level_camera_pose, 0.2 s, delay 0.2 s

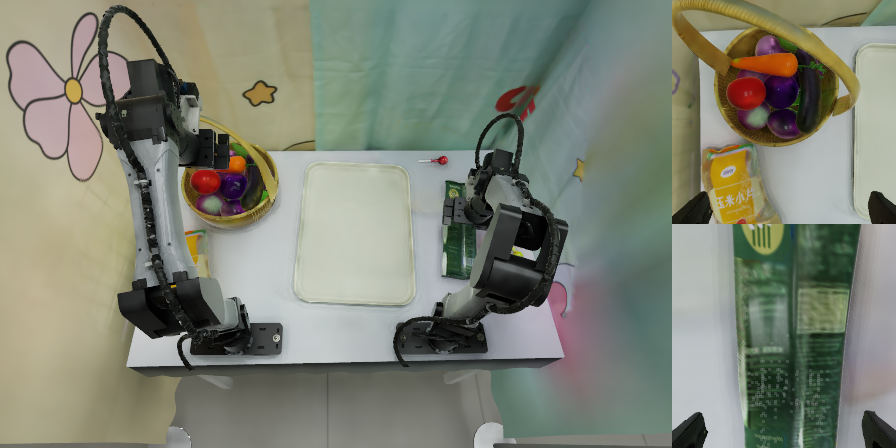R 342 834 475, 3 98 20, 99 0 -15, 93. L -245 584 472, 2 88 48, 100 -2 0, 93. Camera 902, 2 87 49, 100 -2 0
R585709369503598520599500485093 L439646368502588548600498500093

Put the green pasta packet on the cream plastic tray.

R587710371504597523599500483093
